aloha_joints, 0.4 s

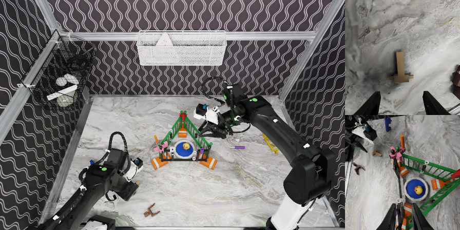R joints 23 101 95 -60 -42 -51, 329 -50 231, 3 73 -69, 99 -12 -8, 23. L joints -13 59 32 -50 8 23, 173 241 56, 18 -17 -97, -61 -80 3, 61. Camera -125 56 891, 63 1 -78, 0 -100 -1
[-0.224, 1.034, 0.553, -0.867, 0.141, 0.401, 0.66, 0.397, 1.768, 1.657, -1.054, -0.726, -0.882, 0.25]

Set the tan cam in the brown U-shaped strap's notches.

[-0.227, 1.019, 0.555, -0.871, 0.118, 0.394, 0.67, 0.395, 1.754, 1.653, -1.048, -0.726, -0.882, 0.26]
